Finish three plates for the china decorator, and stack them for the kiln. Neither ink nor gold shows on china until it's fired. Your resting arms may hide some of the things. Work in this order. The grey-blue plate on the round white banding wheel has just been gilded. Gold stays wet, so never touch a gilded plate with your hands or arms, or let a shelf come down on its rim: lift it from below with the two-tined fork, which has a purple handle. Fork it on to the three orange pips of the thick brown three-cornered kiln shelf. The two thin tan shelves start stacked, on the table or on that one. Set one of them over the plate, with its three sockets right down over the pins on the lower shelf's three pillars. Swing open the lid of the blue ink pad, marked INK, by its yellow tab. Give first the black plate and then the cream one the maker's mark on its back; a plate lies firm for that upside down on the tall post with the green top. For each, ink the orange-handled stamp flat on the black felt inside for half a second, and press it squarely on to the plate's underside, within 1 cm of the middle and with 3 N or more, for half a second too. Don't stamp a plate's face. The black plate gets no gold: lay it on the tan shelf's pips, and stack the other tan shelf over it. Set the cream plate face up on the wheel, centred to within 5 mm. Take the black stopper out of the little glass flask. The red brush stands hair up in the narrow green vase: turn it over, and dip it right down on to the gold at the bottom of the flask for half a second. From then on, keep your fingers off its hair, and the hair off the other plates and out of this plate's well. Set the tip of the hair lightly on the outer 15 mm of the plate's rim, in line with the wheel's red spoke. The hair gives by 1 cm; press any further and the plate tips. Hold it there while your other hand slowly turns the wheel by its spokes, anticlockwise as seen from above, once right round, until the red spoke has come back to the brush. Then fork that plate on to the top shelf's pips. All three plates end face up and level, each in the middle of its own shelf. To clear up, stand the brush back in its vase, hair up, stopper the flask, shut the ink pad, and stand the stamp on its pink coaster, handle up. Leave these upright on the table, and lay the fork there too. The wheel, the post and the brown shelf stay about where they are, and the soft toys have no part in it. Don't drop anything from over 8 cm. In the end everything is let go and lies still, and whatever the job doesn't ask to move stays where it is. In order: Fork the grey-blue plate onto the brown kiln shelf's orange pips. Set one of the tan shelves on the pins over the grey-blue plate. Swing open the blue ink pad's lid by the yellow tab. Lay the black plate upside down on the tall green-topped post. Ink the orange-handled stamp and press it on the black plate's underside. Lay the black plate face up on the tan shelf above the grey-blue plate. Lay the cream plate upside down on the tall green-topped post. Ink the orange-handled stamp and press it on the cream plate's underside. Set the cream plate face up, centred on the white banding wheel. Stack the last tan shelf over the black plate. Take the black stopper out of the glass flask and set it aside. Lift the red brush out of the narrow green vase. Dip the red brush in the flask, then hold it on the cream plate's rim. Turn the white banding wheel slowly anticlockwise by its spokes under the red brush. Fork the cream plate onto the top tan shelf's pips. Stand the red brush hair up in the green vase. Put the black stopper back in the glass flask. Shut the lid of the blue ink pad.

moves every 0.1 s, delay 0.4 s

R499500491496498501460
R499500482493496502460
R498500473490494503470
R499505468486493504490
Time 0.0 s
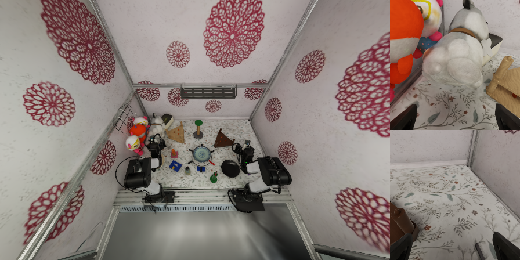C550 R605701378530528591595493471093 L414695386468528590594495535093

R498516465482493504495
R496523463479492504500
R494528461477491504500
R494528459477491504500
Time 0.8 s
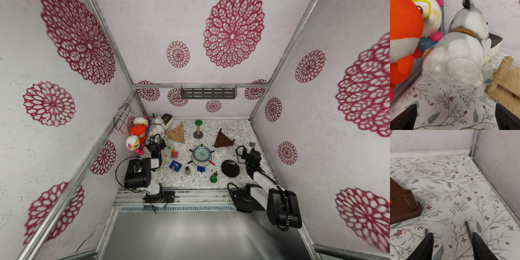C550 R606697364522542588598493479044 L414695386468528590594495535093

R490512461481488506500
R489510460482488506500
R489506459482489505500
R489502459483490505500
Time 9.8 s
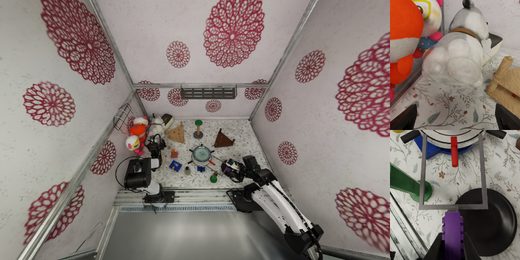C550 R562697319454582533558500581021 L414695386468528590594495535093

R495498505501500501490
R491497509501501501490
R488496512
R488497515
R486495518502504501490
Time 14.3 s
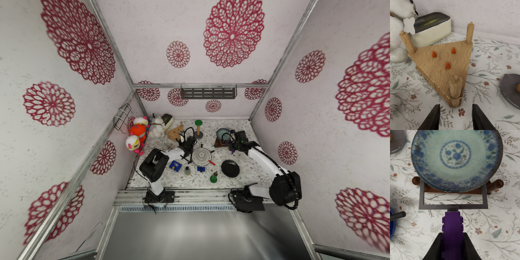C550 R570690369487583554598502519021 L471695391469542585594499535038

R503496510504502499490
R504497509504502499490
R505497508503503499490
R504497507503502499490
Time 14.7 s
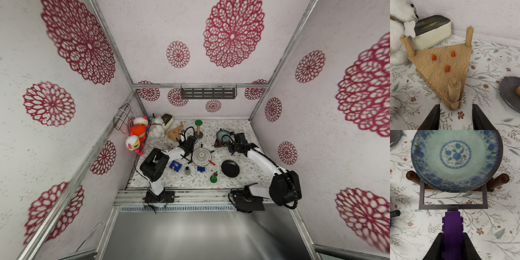C550 R570693368488583554598502519021 L471694392468541585594499535038

R503498505502502499490
R502498504
R502499502
hold
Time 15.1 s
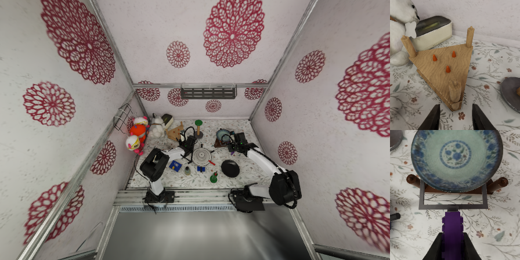C550 R570693369488582555598502519021 L471694392468541585593500536038

hold
hold
hold
R499503501501500500490 L499503507
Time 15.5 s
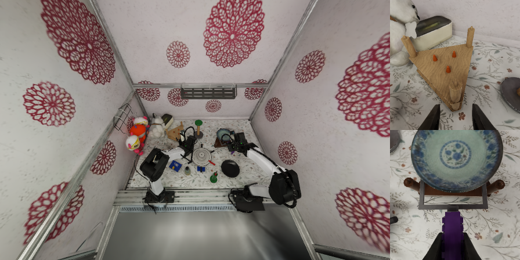C550 R570693370489582557598501517021 L471694392468541585593500536038

R497507501 L498505513500501499500
R496512501 L495508519
R496518498501499500490 L496508522
R496521497 L498507522
R495520496 L500506521500503499500
R494516498500499499490 L502502514500503499500
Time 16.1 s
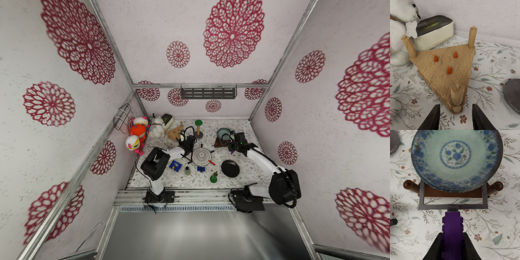C550 R571693371490581558599501517021 L469696394466541585593500537038

R494514499 L504499508500503499500
R495513500 L506498503501503498491
R496514499 L506498502501503498491
R497514498 L506498502
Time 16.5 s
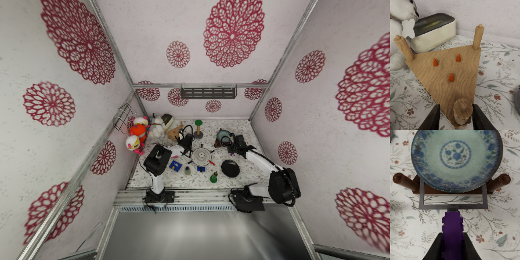C550 R571699370490581557599501516021 L466699400465541584592501538038

R496513498 L505499501
R496512497 L504500500500502499478
R496512497 L503500500500501499478
R497510497 L502500500500500500490
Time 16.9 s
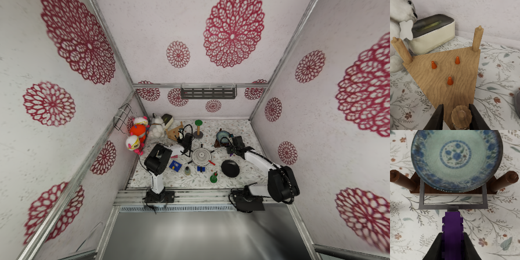C550 R570702371491581558599500516021 L466699402466541585593500537030

R497508496 L501500499500500500490
R497507495 L501494499499500500490
R497507494497498499490 L500489498
R497507494497498499490 L500481499
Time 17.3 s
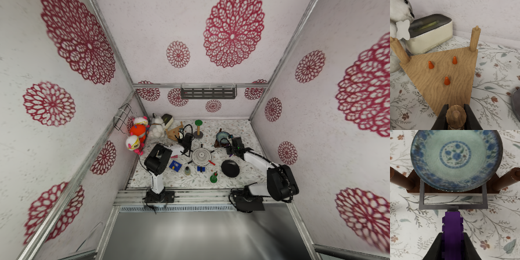C550 R570705371491580559599500516021 L467699402467541585593499536018

R497507494497498499490 L500474499
R498507495497499499490 L499476499
R499506495 L499478499
R500505495 L499482500503499499490
